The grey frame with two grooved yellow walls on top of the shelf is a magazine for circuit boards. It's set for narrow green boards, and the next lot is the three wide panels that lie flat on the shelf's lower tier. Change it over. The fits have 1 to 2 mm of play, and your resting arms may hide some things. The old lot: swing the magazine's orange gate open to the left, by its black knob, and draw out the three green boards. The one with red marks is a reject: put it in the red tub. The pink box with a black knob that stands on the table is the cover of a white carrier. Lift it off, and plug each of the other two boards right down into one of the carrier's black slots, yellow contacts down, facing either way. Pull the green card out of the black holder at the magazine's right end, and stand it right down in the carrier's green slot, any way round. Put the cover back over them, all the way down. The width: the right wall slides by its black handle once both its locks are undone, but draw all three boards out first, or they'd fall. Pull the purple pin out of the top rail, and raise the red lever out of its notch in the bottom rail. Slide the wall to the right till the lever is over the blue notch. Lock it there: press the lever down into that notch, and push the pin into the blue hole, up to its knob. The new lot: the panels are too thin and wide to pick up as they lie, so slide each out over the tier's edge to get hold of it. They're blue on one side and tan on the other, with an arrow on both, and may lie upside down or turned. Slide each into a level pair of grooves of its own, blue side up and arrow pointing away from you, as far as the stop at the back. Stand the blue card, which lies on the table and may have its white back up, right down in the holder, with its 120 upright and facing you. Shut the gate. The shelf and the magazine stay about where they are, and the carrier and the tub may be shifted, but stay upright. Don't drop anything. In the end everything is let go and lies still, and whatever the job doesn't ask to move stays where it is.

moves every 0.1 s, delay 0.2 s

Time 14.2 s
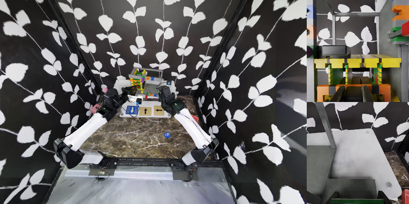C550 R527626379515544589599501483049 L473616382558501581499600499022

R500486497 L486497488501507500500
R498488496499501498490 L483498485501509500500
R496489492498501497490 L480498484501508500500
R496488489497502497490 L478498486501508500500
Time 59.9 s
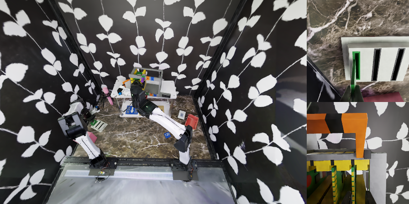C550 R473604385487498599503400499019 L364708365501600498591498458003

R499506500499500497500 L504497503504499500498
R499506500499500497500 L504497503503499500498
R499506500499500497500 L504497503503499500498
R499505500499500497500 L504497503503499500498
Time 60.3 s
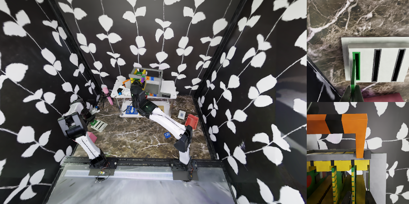C550 R473604385487498599503400499019 L364708365500600498591499458003

R499505500 L504497503503499500498
R499504500 L504497503
R499503500 L504497503
L503497501
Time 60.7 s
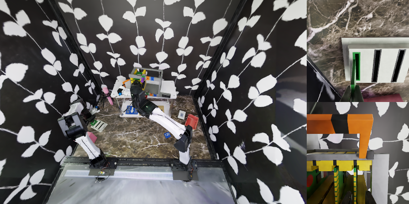C550 R473605385487499599501400499019 L365708366500600500591500458003

L502497500
L501497499
L500497499
L500498498
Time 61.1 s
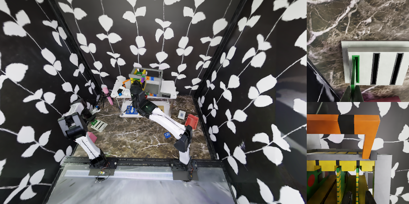C550 R473606385487499599500400500019 L366708367500600501591500458003

L500498498
L500498498
L500500498
L500500498
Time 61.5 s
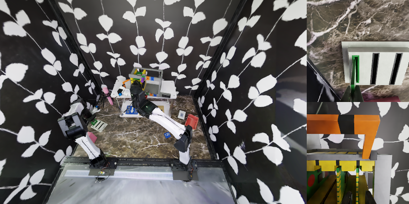C550 R473606385487499599500400500019 L366707367500600502591501458003

L500500498
L500500498
hold
hold
hold
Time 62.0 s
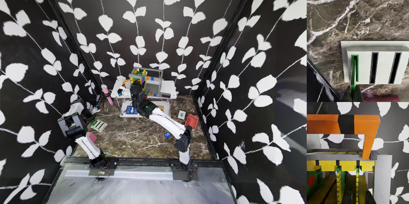C550 R473606385487499599500400500019 L366707366501600502591500458003

hold
R499500504 L499502500
R499499508 L499504501
R498499512 L500505501
R500494513 L500507501
R501491512 L500507501
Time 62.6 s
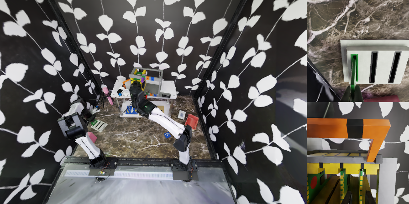C550 R472608386487500599499400500019 L366707366501600501591500458003

R502492514 L500506502
R501495509 L499505503
R500494503 L499505503
R500492499501498502481 L499505502
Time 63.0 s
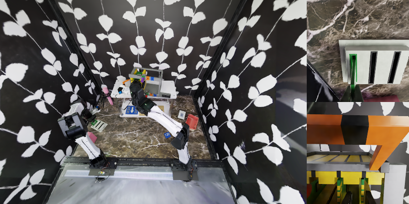C550 R472607391488500599499400500019 L366708366501600501591500458003

R501492499501498502481 L499505502
R501498500499499500495 L500504502
L500504502
L499504502
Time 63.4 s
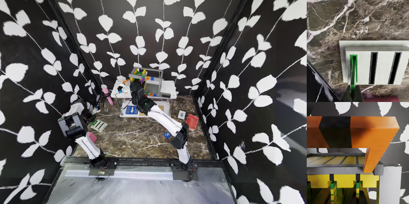C550 R472606391487499599501400499003 L366708366500600501591500458003

L500504501
L500504501
L500504501
L500504501
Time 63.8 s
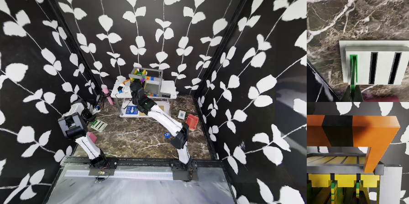C550 R472606391486500599500400500003 L366708366500600501591500458003

L500504501
R500500495 L500504500
R499500491 L500504501
R497500482 L500504501
R498500474 L500504501
R496501464 L500504501
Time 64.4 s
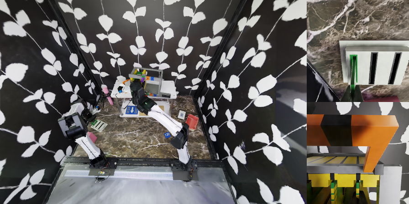C550 R472606391486500599501400500003 L366708366500600501591500459003

R494501458 L500504501
R494501457 L500504501
R494501458 L500504501
R495501460 L500504501
